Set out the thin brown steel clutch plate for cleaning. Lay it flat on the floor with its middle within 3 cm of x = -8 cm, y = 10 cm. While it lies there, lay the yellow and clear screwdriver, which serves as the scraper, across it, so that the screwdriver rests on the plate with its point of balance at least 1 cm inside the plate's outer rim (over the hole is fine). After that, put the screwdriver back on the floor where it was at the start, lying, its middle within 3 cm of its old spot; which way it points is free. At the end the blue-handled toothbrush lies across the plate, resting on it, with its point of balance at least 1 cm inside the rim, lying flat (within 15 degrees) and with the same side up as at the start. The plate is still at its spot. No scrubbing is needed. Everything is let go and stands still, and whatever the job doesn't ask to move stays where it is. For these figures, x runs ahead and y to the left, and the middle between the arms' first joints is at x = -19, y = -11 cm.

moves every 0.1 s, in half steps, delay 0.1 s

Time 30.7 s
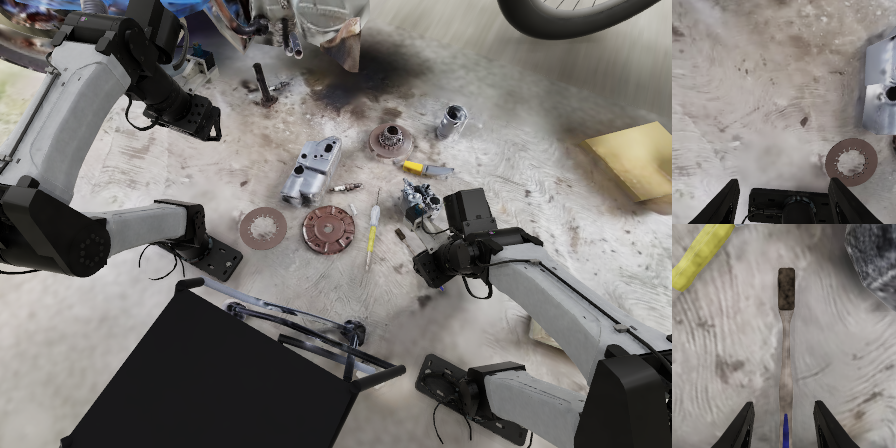C565 R545672308483596523584501555045 L435633361511596525593499463066

R502518513506504499500 L504494512507500496500
R502518508 L504496507
R502518504 L504498507
R503518501 L501498506
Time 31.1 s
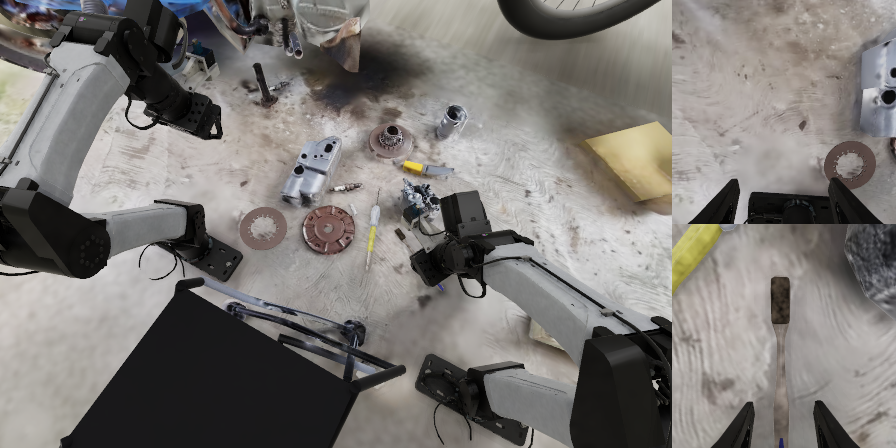C565 R545674310483595526584500555045 L435632361512596527593499462066

R504516498499502498460 L501498506
R504516494496502497460 L501498506
R504516491496502496474 L501498506
R506516490496504496490 L501498506
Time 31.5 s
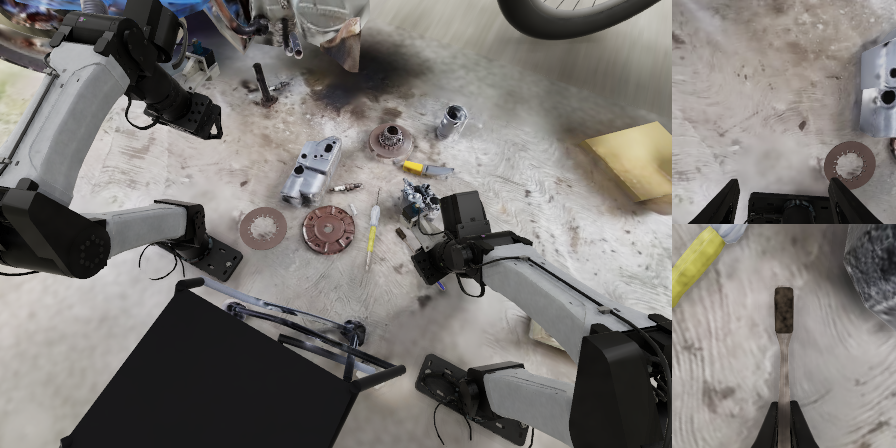C565 R544674311481594528584501555010 L435632361512596527593499462066

R508516489496504496490 L501498506
R508516489496504496490 L501498506
R505482493497502495490
R505448497500502496490
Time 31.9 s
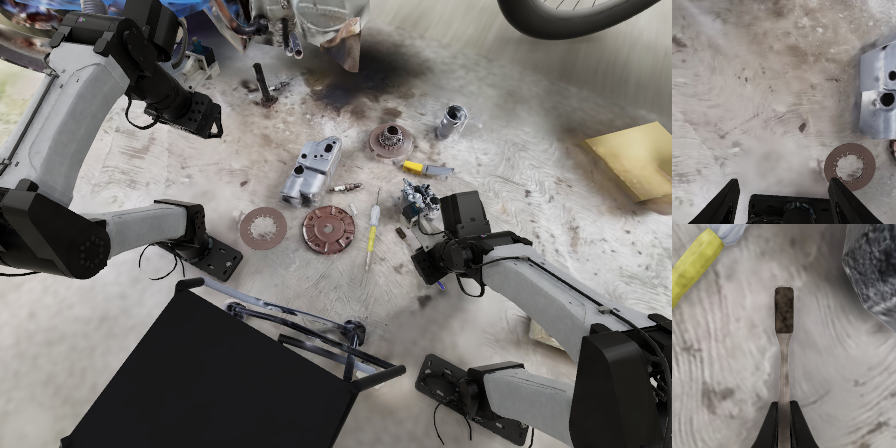C565 R544674311481594528584500555010 L436632362512595528592499462066

R489422496
R468400503
R428430503
R402468496494506496490
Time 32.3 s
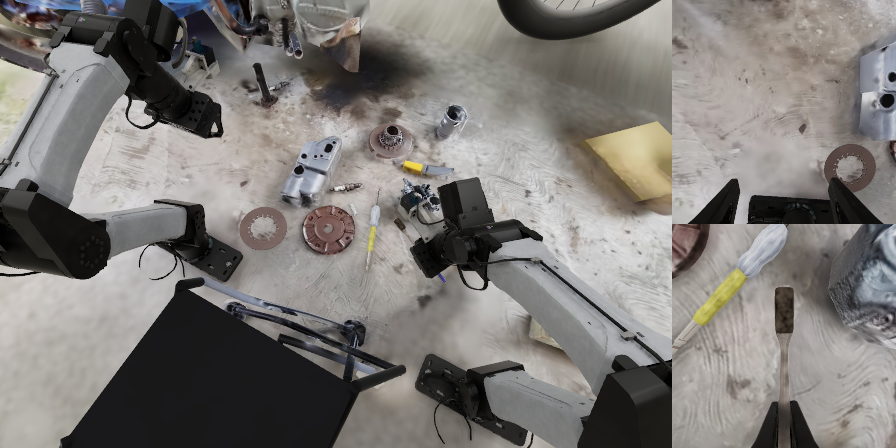C565 R539661313481593531582498557010 L436632362513595528592499462066

R399494495492510497490
R411500502495514498490
R452494511499518498490
R480488514502516499490
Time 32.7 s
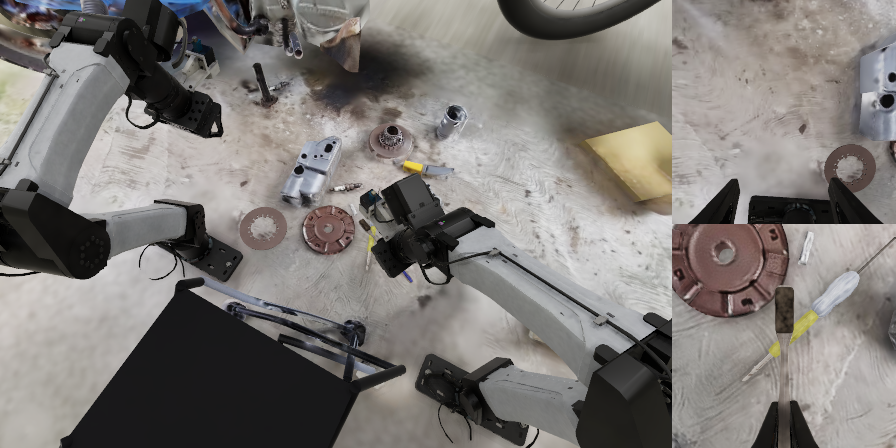C565 R523662311481595526581500559010 L436632362513595529592499462066

R500488513504514498490
R504490512504510498490
R503492510503506496490
R503492510504504498490
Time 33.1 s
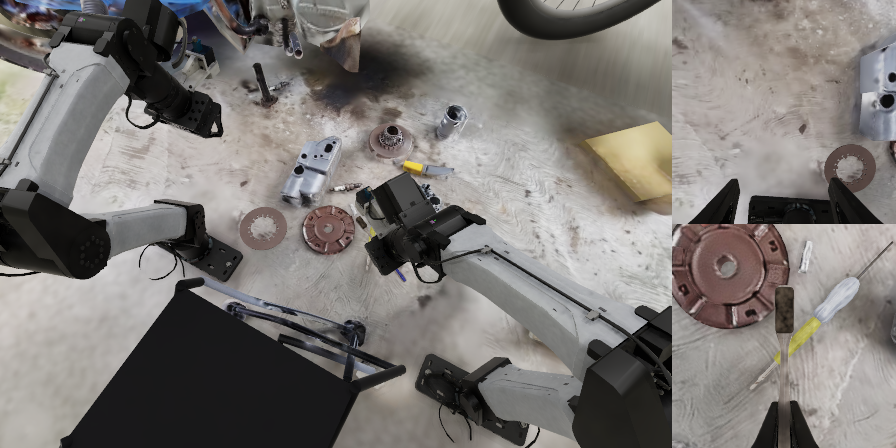C565 R522661312482595527583500555010 L436632362513595529593499462066

R503492510
R502492508
R502492508
R502492508
R502492508
R502492508
R503492510
R502492508
R502492508
R501494506
